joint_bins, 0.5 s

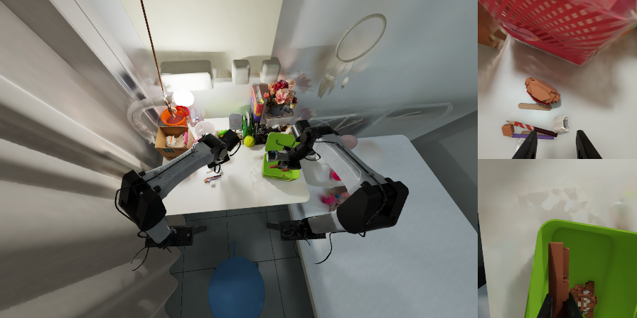R joints 7 96 77 -73 -20 -82, 282 -216 127, -8 34 -94, 100 -1 -9, 13. L joints -41 112 92 -64 -19 -63, 334 95 106, 29 19 -94, 40 -91 -6, 36. Camera 51 2 730, 41 -3 -91, -4 -100 2

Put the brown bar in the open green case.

128 128 128 128 128 128 0 121 126 107 140 132 109 99
